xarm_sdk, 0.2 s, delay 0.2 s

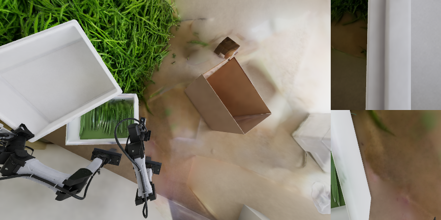R 301 -49 403, 35 -4 -94, 8 -99 7, 78. L 164 567 510, 53 64 -56, 75 -66 -5, 24. Camera 362 -82 1232, 14 -10 -99, 25 -96 13
right.set_servo_cartesian([300.7, -49.2, 403.1, 175.8, -20.0, 6.0])
right.set_gripper_position(718)
left.set_servo_cartesian([164.4, 566.9, 509.6, -175.1, -55.9, 44.2])
left.set_gripper_position(218)

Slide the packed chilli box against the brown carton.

right.set_servo_cartesian([323.6, 16.6, 330.8, 179.5, -8.8, 15.0])
right.set_gripper_position(708)
left.set_servo_cartesian([166.1, 556.8, 531.8, -178.7, -60.2, 46.3])
left.set_gripper_position(0)
